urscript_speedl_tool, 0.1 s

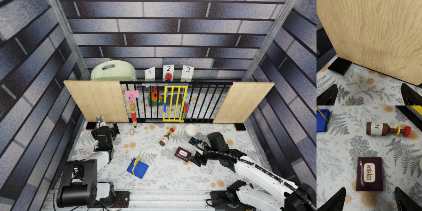R 191 803 336, -62 71 34, 49 1 87, 76. L -306 777 487, -33 35 87, 93 -3 37, 95. Camera 886, 1 77 64, 100 -1 0

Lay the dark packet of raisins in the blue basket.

speedl(in_tool([-0.059, -0.016, 0.071, 0.06, -0.10, 0.02]), a=5) # right
rq_move(47) # right
speedl(in_tool([0.000, 0.000, 0.000, 0.00, 0.00, 0.00]), a=5) # left
rq_move(0) # left
